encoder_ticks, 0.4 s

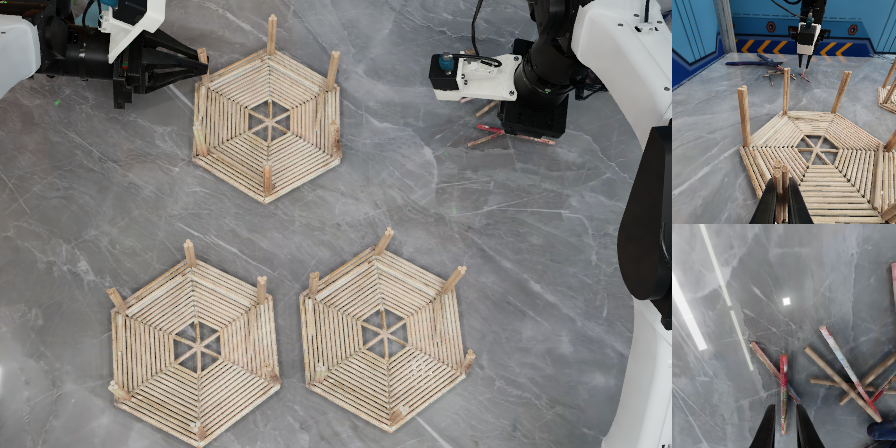R joints 5 127 102 -61 -3 -73, 439 -260 37, 5 5 -100, 98 -20 4, 16. L joints -4 150 111 -32 80 68, 501 103 54, -1 -98 -17, -100 1 3, 9. Camera 0 2 875, 35 -6 -94, -2 -100 5
2106,3498,3209,1358,2019,1212,16,1998,3750,3315,1688,2953,2824,9

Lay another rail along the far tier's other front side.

2102,3487,3211,1359,2023,1206,17,2000,3752,3319,1680,2946,2829,6
